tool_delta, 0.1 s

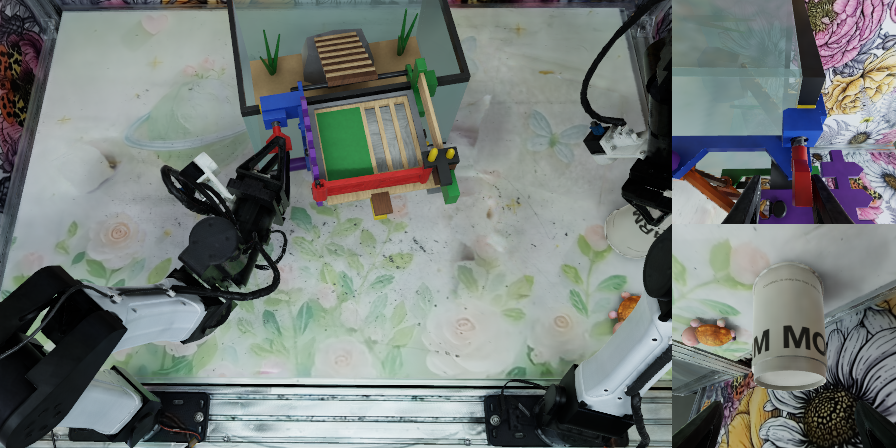R 463 704 300, 38 87 -32, 65 0 76, 94. L -89 668 352, 34 -3 94, -3 -100 -2, 37. Camera 844, -1 94 34, 100 2 0

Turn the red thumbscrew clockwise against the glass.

R500500500500500500501 L502508502497500500499
